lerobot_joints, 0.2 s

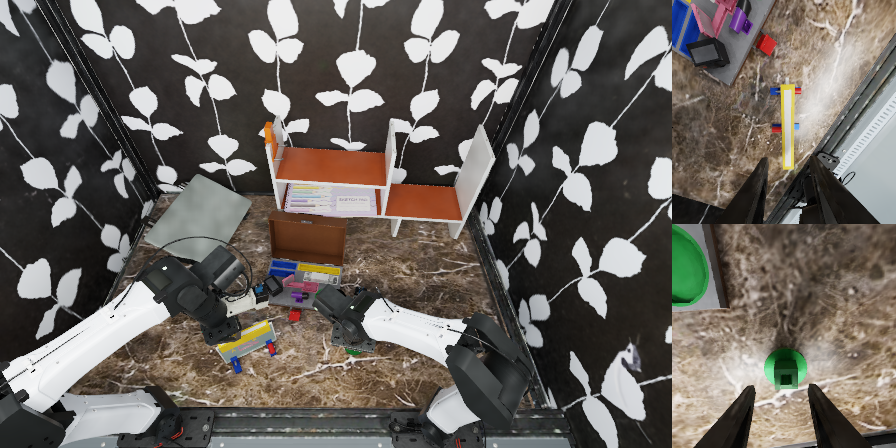R joints 50 85 50 -48 11 60, 192 -119 47, 22 -3 -97, -19 -98 -1, 54. L joints -39 71 66 -75 4 23, 168 156 164, 8 -17 -98, -89 -46 0, 44. Camera -131 -64 882, 65 -1 -76, 0 -100 2
{"right_j1.pos": 50.3, "right_j2.pos": 85.5, "right_j3.pos": 50.3, "right_j4.pos": -47.6, "right_j5.pos": 10.6, "right_j6.pos": 60.4, "right_grip.pos": 56, "left_j1.pos": -38.8, "left_j2.pos": 70.8, "left_j3.pos": 65.7, "left_j4.pos": -75.3, "left_j5.pos": 3.8, "left_j6.pos": 23.5, "left_grip.pos": 45}

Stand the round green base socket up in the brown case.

{"right_j1.pos": 49.6, "right_j2.pos": 87.5, "right_j3.pos": 47.7, "right_j4.pos": -44.2, "right_j5.pos": 10.3, "right_j6.pos": 58.6, "right_grip.pos": 57, "left_j1.pos": -38.8, "left_j2.pos": 70.8, "left_j3.pos": 65.7, "left_j4.pos": -75.3, "left_j5.pos": 3.8, "left_j6.pos": 23.5, "left_grip.pos": 46}
